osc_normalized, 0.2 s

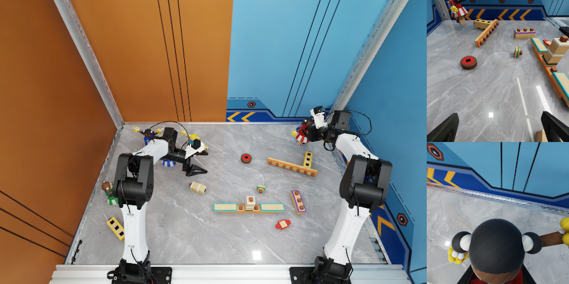R 584 -386 130, 75 23 -61, 26 -96 -4, 40. L 416 97 106, -3 -92 -38, -100 3 2, 92. Camera -122 63 883, 64 0 -77, 0 -100 0

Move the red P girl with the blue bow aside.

[-0.001, -0.124, -0.016, 0.002, -0.026, -0.084, 1.00, 0.000, 0.000, 0.000, 0.000, 0.000, 0.000, -1.00]
